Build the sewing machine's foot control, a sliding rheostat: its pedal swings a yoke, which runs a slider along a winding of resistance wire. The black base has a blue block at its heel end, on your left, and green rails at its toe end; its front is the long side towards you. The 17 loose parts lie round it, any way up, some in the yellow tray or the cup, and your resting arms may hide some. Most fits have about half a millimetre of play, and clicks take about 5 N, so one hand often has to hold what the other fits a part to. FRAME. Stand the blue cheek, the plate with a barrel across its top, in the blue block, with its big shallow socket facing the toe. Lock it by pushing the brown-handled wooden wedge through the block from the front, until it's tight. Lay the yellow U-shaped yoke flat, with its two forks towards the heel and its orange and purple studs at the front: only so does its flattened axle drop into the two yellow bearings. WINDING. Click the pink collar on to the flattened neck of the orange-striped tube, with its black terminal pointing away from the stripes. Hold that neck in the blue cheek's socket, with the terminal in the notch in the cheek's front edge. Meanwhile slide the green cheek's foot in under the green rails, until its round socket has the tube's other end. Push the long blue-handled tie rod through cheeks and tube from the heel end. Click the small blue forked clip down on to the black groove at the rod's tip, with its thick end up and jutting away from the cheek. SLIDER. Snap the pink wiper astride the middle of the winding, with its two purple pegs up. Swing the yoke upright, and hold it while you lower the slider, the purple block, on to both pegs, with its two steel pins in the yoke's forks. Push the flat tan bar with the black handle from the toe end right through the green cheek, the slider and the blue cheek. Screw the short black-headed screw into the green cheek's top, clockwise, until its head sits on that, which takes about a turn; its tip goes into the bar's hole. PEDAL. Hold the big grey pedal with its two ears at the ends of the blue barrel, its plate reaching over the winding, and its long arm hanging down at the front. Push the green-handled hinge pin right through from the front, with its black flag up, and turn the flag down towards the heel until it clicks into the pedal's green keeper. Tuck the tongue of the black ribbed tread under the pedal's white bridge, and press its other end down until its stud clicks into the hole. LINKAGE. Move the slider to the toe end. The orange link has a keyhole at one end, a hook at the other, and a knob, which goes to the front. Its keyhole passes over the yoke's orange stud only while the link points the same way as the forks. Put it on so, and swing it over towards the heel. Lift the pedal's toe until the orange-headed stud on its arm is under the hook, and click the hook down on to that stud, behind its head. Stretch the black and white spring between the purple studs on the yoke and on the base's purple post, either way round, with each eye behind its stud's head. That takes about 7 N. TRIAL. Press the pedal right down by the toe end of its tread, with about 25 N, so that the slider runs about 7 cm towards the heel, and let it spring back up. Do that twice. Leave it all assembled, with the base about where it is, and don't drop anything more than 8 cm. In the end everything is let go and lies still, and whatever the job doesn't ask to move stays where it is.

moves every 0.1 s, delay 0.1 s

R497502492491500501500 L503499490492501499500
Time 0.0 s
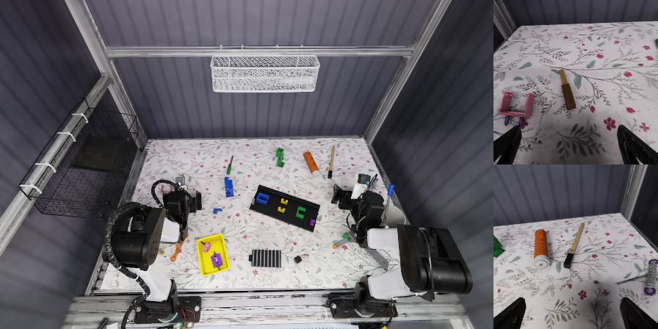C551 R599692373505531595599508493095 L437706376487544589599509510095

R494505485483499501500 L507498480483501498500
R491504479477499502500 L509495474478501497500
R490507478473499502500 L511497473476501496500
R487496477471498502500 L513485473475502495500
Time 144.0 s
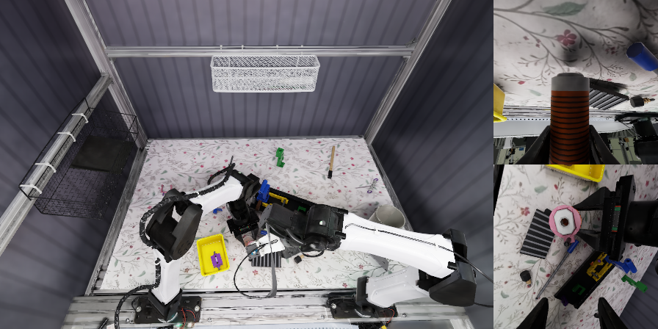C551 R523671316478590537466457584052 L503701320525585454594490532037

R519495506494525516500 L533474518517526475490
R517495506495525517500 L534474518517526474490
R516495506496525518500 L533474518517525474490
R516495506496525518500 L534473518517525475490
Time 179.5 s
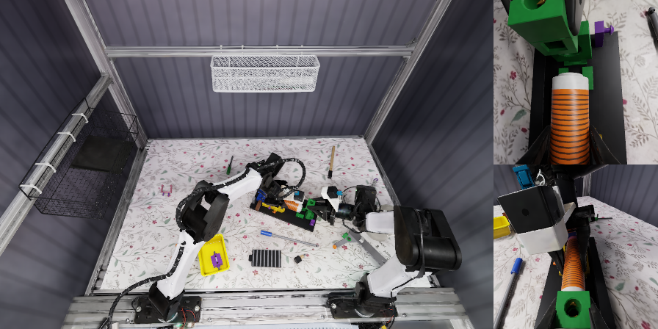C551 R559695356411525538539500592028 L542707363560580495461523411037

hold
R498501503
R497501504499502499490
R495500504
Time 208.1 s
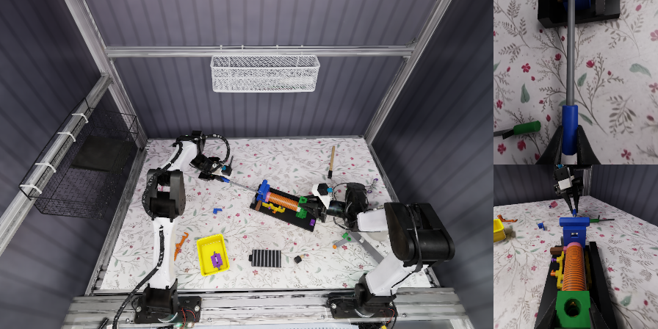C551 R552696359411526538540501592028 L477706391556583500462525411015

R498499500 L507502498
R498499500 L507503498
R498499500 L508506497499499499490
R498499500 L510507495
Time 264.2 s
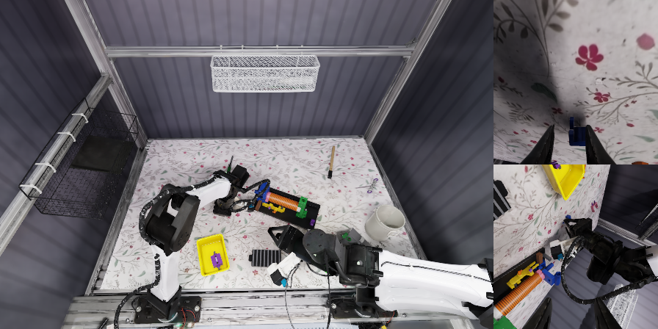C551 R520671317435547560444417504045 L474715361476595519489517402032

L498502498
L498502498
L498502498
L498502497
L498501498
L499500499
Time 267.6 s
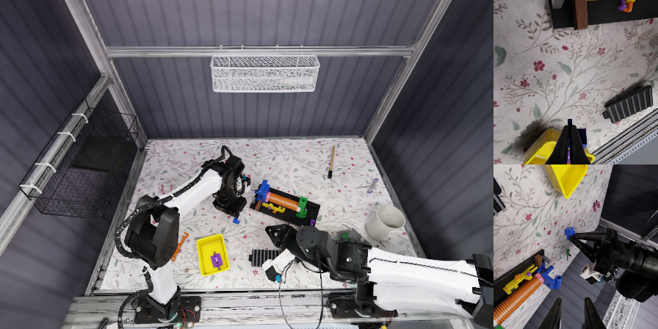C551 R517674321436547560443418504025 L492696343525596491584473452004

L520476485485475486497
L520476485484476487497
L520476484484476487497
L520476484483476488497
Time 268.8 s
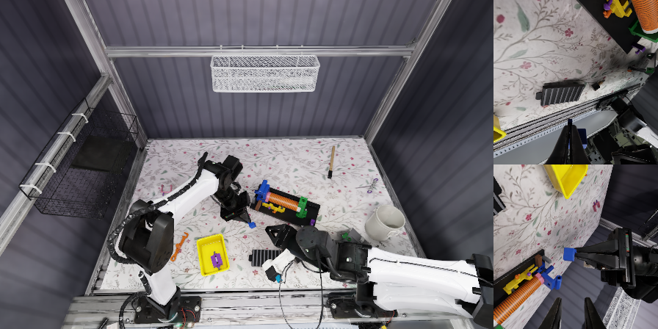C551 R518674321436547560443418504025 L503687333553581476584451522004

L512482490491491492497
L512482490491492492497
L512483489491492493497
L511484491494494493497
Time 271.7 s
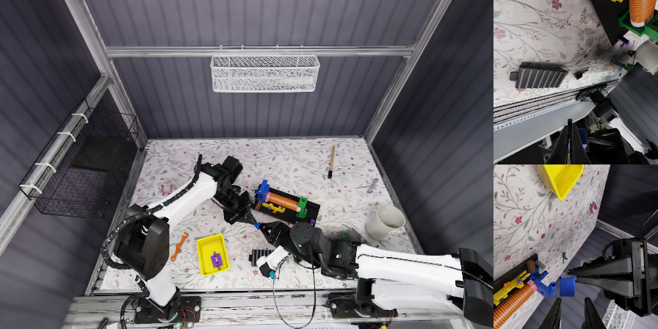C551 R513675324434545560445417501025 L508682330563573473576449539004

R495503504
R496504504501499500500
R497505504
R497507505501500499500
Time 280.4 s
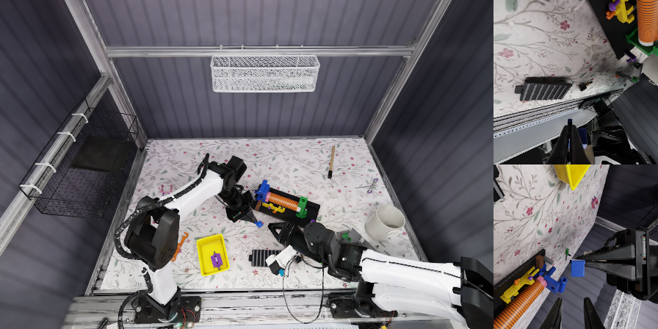C551 R520682327431540560449414499024 L508688334558577473579455541004

R499502503 L504502508
R498500501 L504500506
R498500500 L504500505
R498502500 L504500505
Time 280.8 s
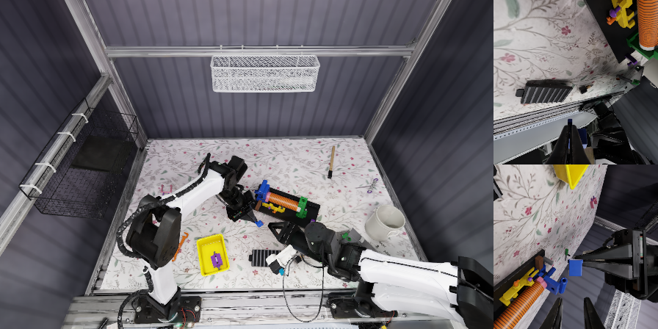C551 R520682328430539560451413499024 L508689335557578474580455541004

R499502500 L504500505
R499503500 L503500504
L501500502
hold
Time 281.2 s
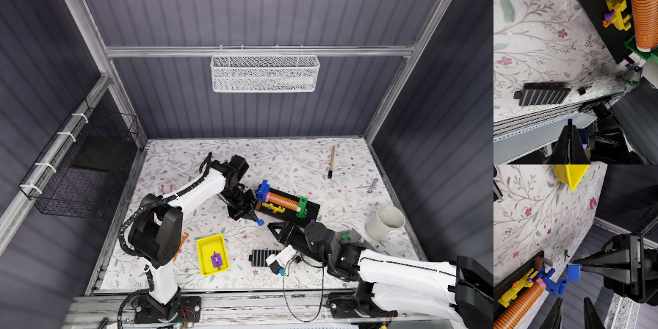C551 R520682328429538559451413498024 L509689336557578474580455540004

hold
hold
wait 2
R493500505501499502500
R488500509501499504500
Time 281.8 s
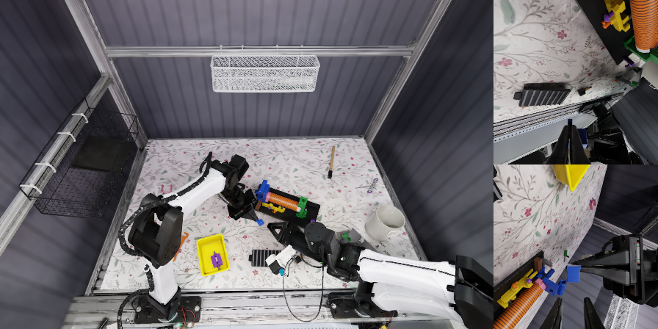C551 R520682328429538559451413497024 L509689336557578475580455540004

R486498510502499505500
R486495509502499505500
R487492508502499504500
R489493508502499503500
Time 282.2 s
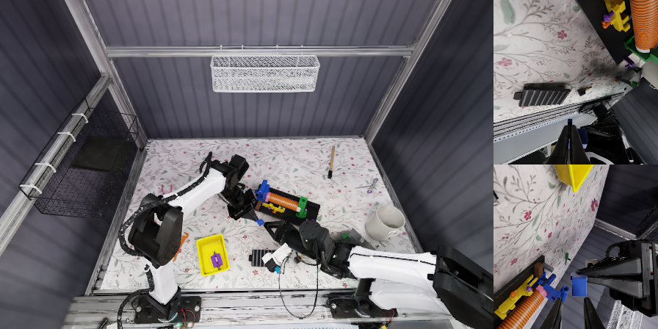C551 R517686330429538559451413498024 L509689336557578475580455540004

R489492508502499503500
R490488507502500504500
R489488507502500503500
R490489507502500503500
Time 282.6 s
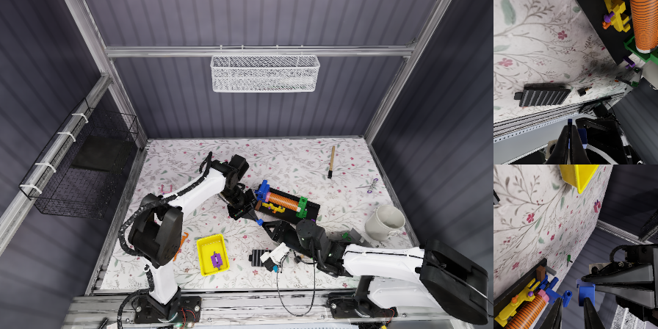C551 R516689331429540558450413498024 L509689336556579475580455540004

R489491508501500502500
R490489507502500503500 L502498499
R491488506502500503500 L504496498
R492487505502500503500 L505496497499501497497
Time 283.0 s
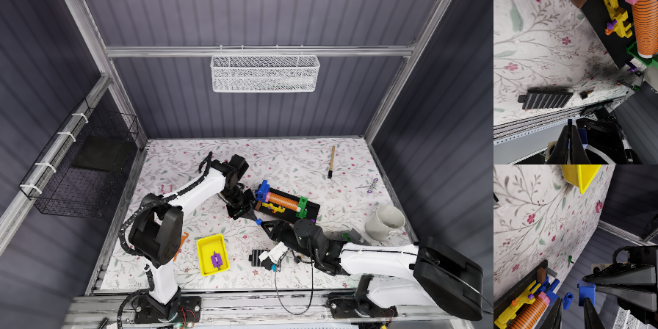C551 R515690332429540558450414499024 L508690337555580476581457540004

R492487504502500503500 L505496497499501497497
R493487505502500503500 L503497496
R493487505502500503500 L502498495
R494488505502501502500 L502498495
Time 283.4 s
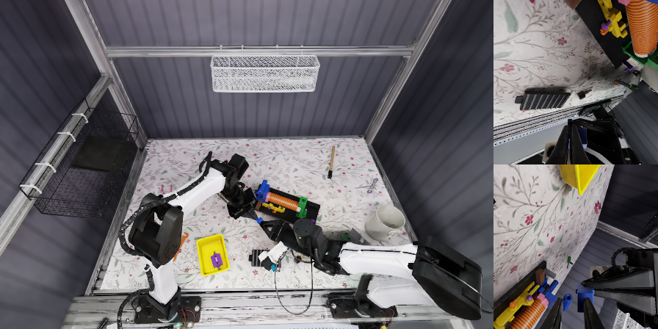C551 R514689332428540557450413498024 L509689338556579477580455539004

R496490504 L501499495
R498492504 L500499494
R500493504 L500500493497501500497
R502500501 L497502499
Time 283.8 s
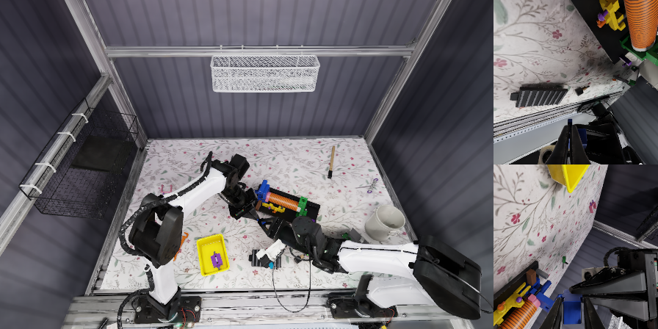C551 R512686333428538558452412497024 L510688337558578475579453539004

R502501500 L496502500
R502502500 L496503501
R502503499 L495503504502499503497
R501502499 L495503504502499502497
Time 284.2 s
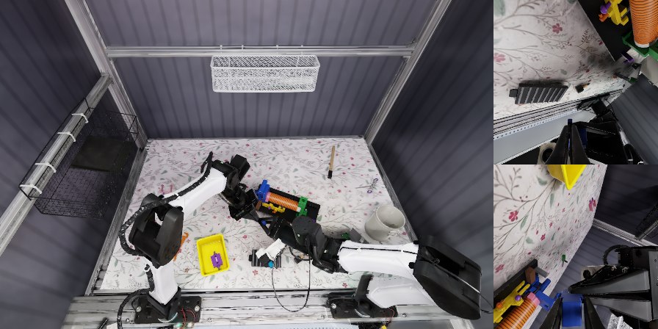C551 R512686334428537559452412497024 L511688335558577473579454540004

R501503498 L496503505502499502497
R501503498 L496503505502499502497
R501503498 L497503504502499502497
R501503498 L497503504
R501503498 L498503504
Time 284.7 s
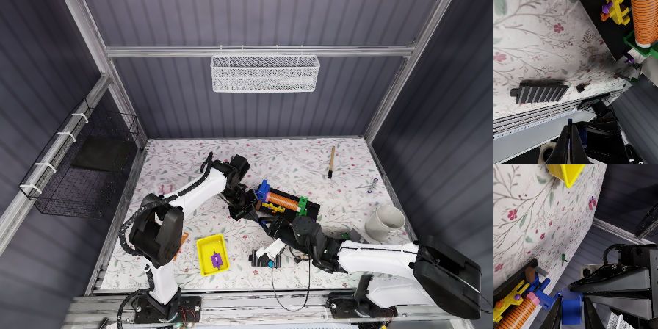C551 R513686334428537559452412497024 L510688335558577473580454540004

R501503498 L498502503
R501503498
R501503498
R501503498
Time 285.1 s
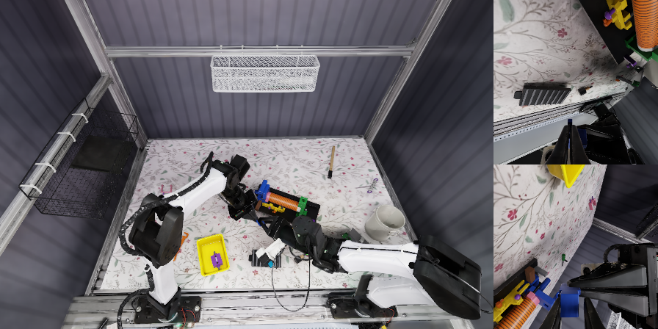C551 R513686334428537559452412497024 L510689336556579474581456539004

R501503499
R501502499
hold
hold
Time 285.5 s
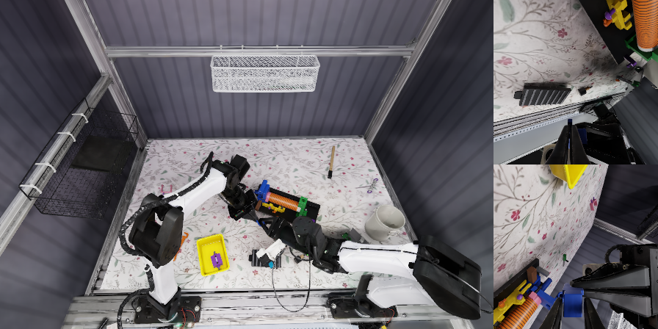C551 R513686334429538559452413497024 L510689336556579474581456539004

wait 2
R500501498500499501500
R501502495500499502500
R500501496
R499498498
R498499498
R498499498
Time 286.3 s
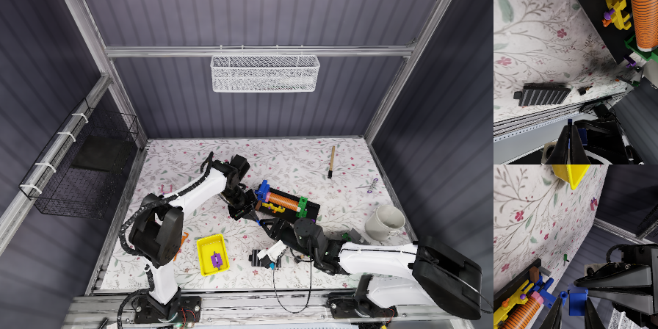C551 R514687333428537559452412497024 L510689336556579474580455539004

R498499498500499501476
R498499499500499501476
R499502498499499500486
R499502498499499500486
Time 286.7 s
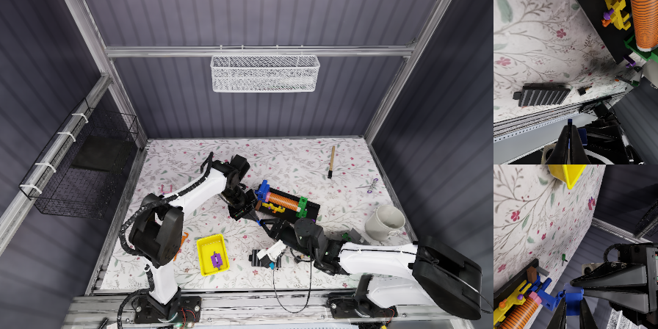C551 R513686333428536559453412497015 L510689336556578474580455539004

R499502498499499500486
R499502498
R499502499
R499502499
R500502499
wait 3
L501500500500500500514
L501500500500500500511
L500500501501500500508
R500499502 L500500501
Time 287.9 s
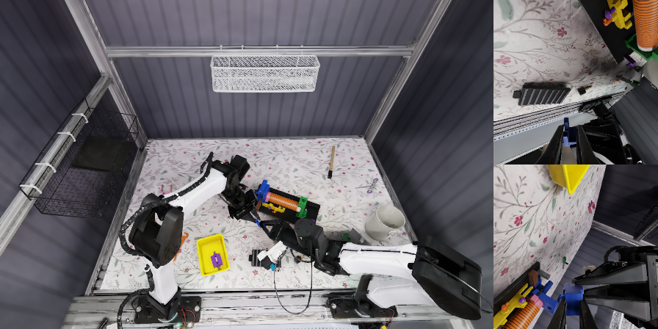C551 R513687332426536557454411497015 L510689336556578474580456540015

R500498503
R501498503
R501498503 L492492500499501501500
R501498503 L484485499498502502500
R500498503 L482477505500501501500
R500498502 L484472509502501500500
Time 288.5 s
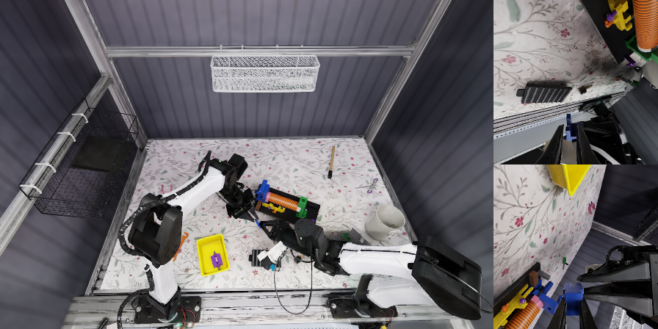C551 R513687332426537557454411497015 L507687337556578474580456541015

R500498502 L490479505
R499497502 L494487500
R499497501 L497495496
R499497501 L498496496
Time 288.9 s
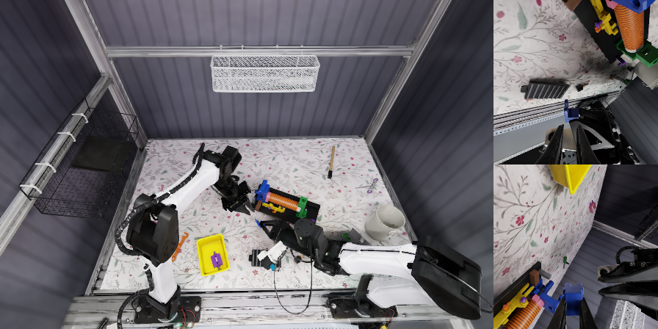C551 R513687332427537558453412497015 L505682339557578475580455540015

R499497501 L499496498
R499497501 L499496499
R499497500 L500497500
hold
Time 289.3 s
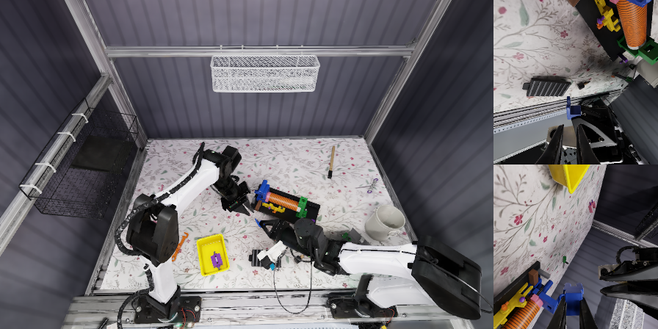C551 R513687332427536558454412497015 L504681339556579474580455539015

hold
hold
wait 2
R514505499493504497490 L497499506505505496500
R527511498486507494490 L495497511511511493500
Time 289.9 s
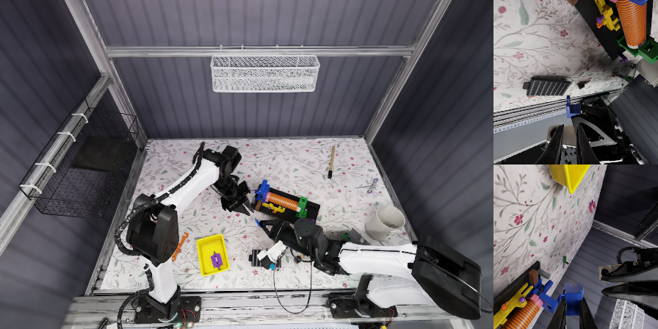C551 R513687332427537558453412497015 L504681339556579474581455539015

R540510498480511494490 L496500517515515490500
R547511499476514495490 L499504520518518488500
R535515497479510495490 L502506515513514490500
R535516494477510497490 L504511516514515490500
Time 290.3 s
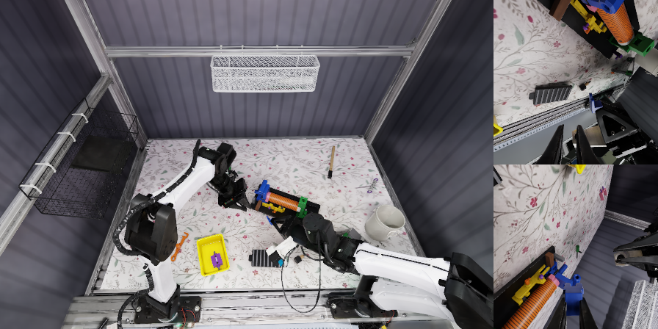C551 R524685334435546561452413514015 L502680342559578478581445522015

R537515493475510498490 L504515517514516490500
R530510493479508500490 L504515515511513491500
R530504493479510502490 L503518516512514491500
R532506492476510503490 L504519516514515490500
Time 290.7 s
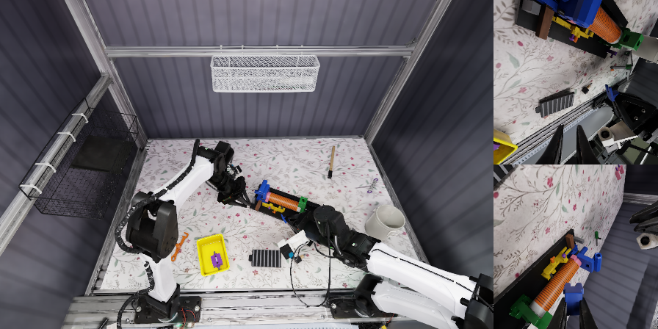C551 R535685336443556560454418534015 L502681347562576480578438503015

R537505493475512505490 L503521518516517489500
R539503494475513507490 L503523518517518489500
R534504490475512508490 L502524518517518489500
R531504489475512509490 L503524517518518489500
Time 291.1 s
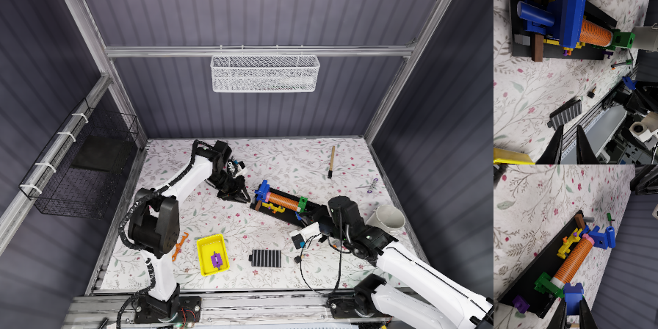C551 R548683338450564558466424555015 L502684352565574483571433480015

R528504490476512511490 L503523517519518489485
R526503492477512512490 L503523517519518489486
R521504495477513513490 L503523518519518490500
R516505497477513513490 L503524517519518490500
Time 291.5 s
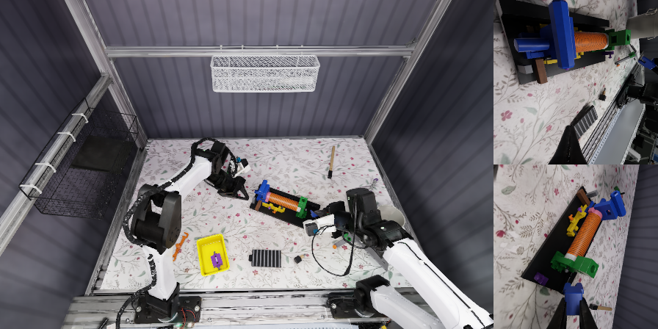C551 R561682340455570555484433572015 L502688357568572486561434456000

R510508500477513514490 L503523517520517490500
R508509502477514514490 L503522517521517489500
R502510504477514513490 L502522517521517490500
R499510506476514513490 L502523517521517490500
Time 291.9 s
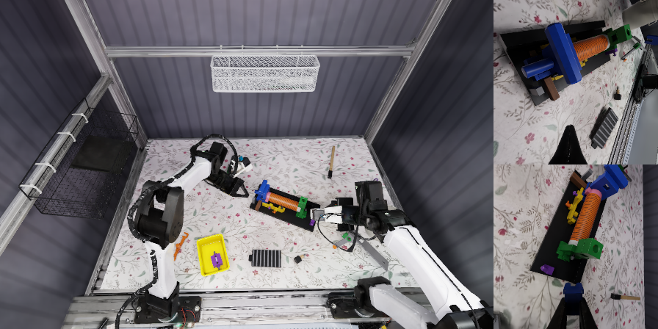C551 R567684343456576549503447585015 L502692362572569490548441435000

R494511507476514512490 L502523517521517490500
R492513508475515512490 L503522517521517490500
R489514508475516511490 L503522516521517491500
R488515508475516510490 L503521517522516491500
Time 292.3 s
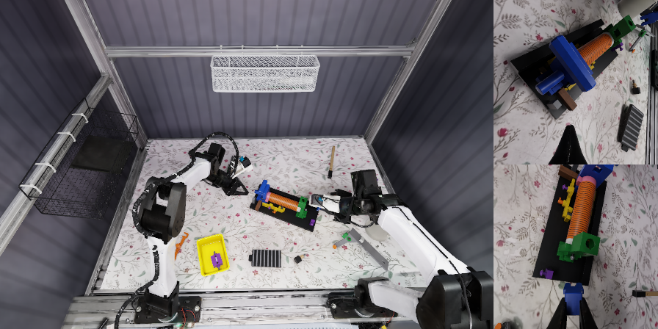C551 R567686348457581539520466592015 L501696368574566492533454417000

R487515510476516509490 L503519518523516491500
R486515512476515508490 L503517519524516490500
R486522509480511506490 L503518519524516491500
R485528504484507504490 L503518519524515491500
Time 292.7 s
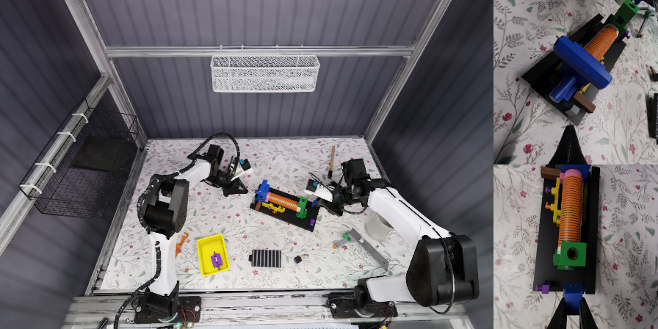C551 R564690355457585530535486593015 L501700372577564495518472406000

R488524496489504503490 L504517520524514491500
R492515495493503502490 L505515522524513491500
R496508495495502502490 L512513515519511492500
R497508493495501502490 L518511508513508493500
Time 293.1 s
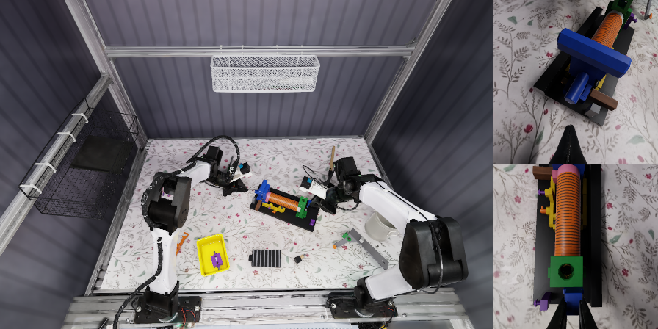C551 R562695357456586525539493592015 L501705377579561499505492400000

R497509493495501501490 L521508502509506494500
R497509492495500501490 L520508497504505495500
R497508493495500501490 L518510491500504495500
R498508493496500501490 L514512489497503496500
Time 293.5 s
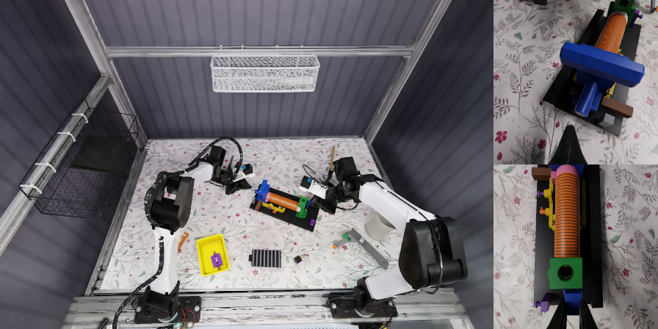C551 R561695357456587525540494591015 L506704380581559502500504400000

R499505494497500501490 L510512490496502497500
R499503495 L509511490496502496500
R498500498 L510510489496502496500
R498499498 L511510487495503496500
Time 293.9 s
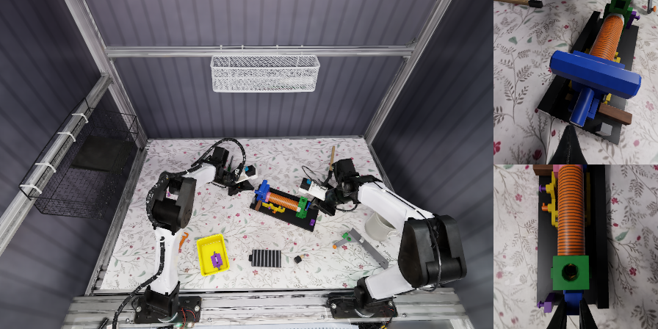C551 R561697356456587522541497591015 L508705378581558501498504400000

R499499498 L510509489495503496500
R499500499 L508508491496502496500
L507508491496502496500
L507508491496502496500
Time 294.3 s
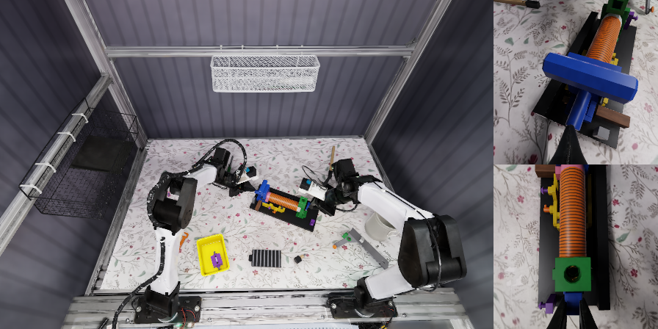C551 R561697355456587522540497591015 L509705378581558500497504400000

L507508491496502496500
L507509491496502496500
L506508491496502497500
L506508492496502498500
L506508492496502499500
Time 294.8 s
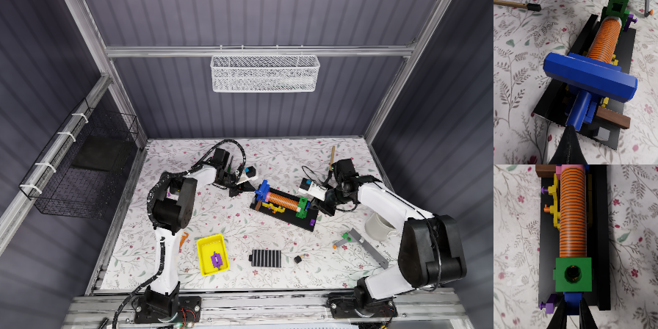C551 R561697355456587522540497591015 L509705378583556500498504400000

L505508492496502499500
L505508492496502500500
L505508492497502500500
L505508492497502500500
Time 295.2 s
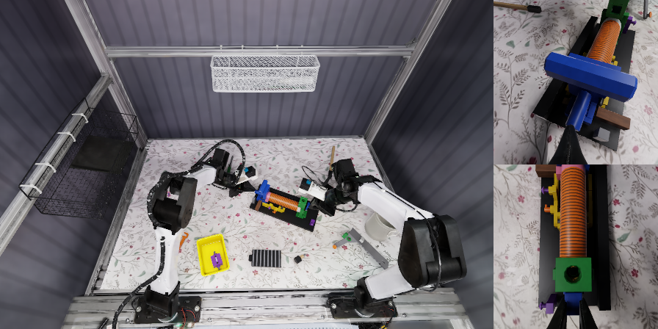C551 R561697355456587522540498591015 L509705378583555500498503400000

L505508492497502500500
L505508492497502501500
L505508492497502501500
L505507492497502501500
L505508492497502501500
R498499502503499501490 L505508492497502501500
R495498504505498501490 L505507492497502501500
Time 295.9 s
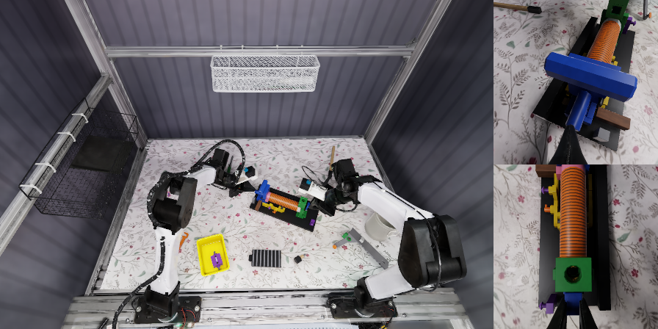C551 R561697355456587522540498591015 L509705378584555500498503400000

R493496505506498502490 L505508492497502501500
R492493507506498503490 L505508492497502501500
R493491508506498503490 L505508492497502501500
R493490508506498503490 L505507492497502501500
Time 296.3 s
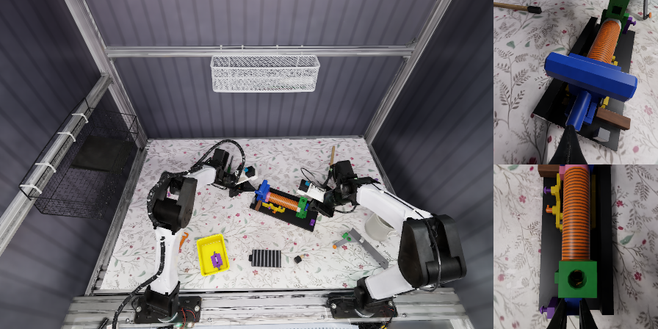C551 R560698355455586522539497592015 L509705378584555500498503400000

R495493507505499502490 L505508492497502501500
R496496507505499502490 L505508492497502501500
R497498506505499502490 L505508492497502501500
R497499506504499502490 L505507492497502501500
R498501505504499501490 L505508492497502501500
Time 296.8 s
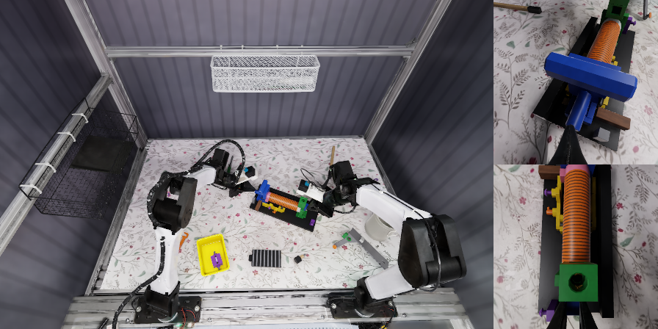C551 R559698355454586523539496592015 L509705378584555500498503400000

R499503505503500501490 L505507492497502501500
R500505504 L505507492497502501500
R500505503502500500490 L505507492497502501500
R502507502 L505508492497502501500
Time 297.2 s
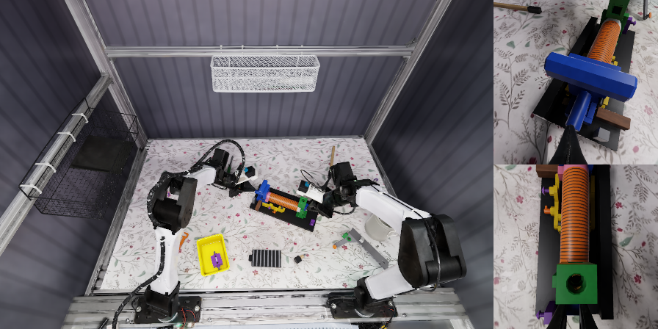C551 R559699355454586524539495592015 L509705378584555500498503400000

R503509502500500499490 L505507492497502501500
R503512502500500498490 L505507492497502501500
R502515503 L505508492497502501500
R501518502500499497490 L505508492497502501500
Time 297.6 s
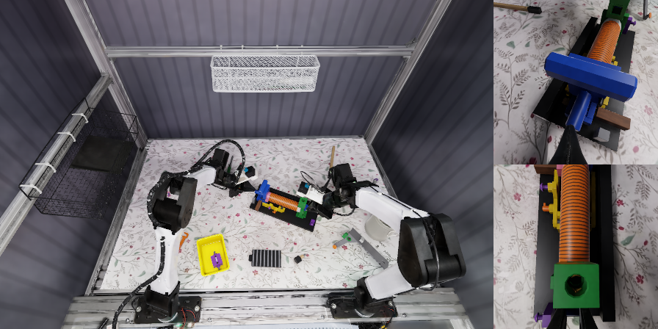C551 R560701355454586524539495592015 L509705378584555500498503400000

R501519501499499497490 L505508492497502501500
R501516500499499497490 L505508492497502501500
R501516500499499497490 L505508492497502501500
R501516500499499497490 L505508492497502501500
R502507500499500498490 L505508492497502501500
R503498500500500500490 L505508492497502501500
R503499500 L505508492497502501500
R502499500 L505508492497502501500
L505508492497502501500
R502499500 L505508492497502501500
R502499500 L505508492497502501500
R502499500 L505508492497502501500
L505508492497502501500
L505508492497502501500
L505508492497502501500
L505508492497502501500
L505508492497502501500
L505508492497502501500
L505508492497502501500
